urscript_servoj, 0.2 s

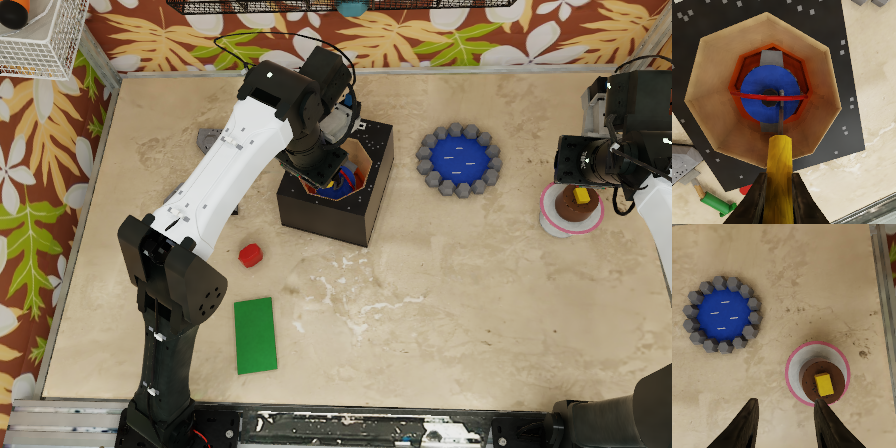R joints -3 90 83 -52 0 3, 396 -322 206, 50 -4 -86, -9 -100 0, 42. L joints -30 128 132 -87 2 6, 392 74 171, 9 -10 -99, -59 -81 3, 20. Camera 3 0 866, 40 6 -91, 3 -100 -5
servoj([-0.0479, 1.5699, 1.4456, -0.9058, 0.0082, 0.0465]) # right
rq_move(140) # right
servoj([-0.5178, 2.2284, 2.3083, -1.5163, 0.0321, 0.0995]) # left
rq_move(201) # left

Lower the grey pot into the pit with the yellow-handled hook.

servoj([-0.5236, 2.1623, 2.2464, -1.5376, 0.0267, 0.0939]) # left
rq_move(255) # left
